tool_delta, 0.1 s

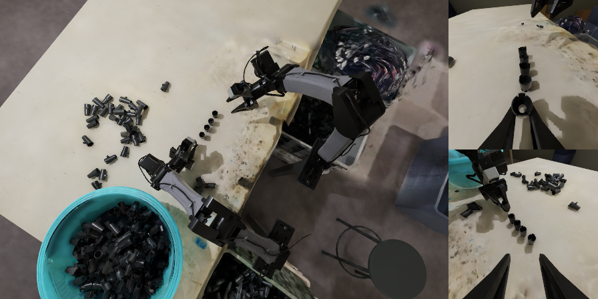R 32 738 306, -80 51 -32, -36 1 93, 46. L -125 808 163, 46 46 76, 84 6 -54, 21. Camera 848, 0 98 18, 100 0 0

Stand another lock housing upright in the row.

R500500500500500500501 L485510514496504493489
